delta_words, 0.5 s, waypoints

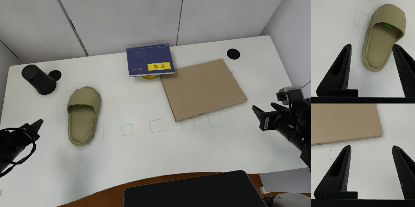R 336 583 231, -12 65 75, 99 0 15, 59. L -368 586 169, -3 70 71, 87 -33 37, 60. Camera 770, 0 92 38, 100 0 0

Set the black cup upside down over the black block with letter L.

R up 1 tipaway 0 open 1 L right 21 up 6 near 39 tipaway 3 cw 13 tipleft 20 close 1
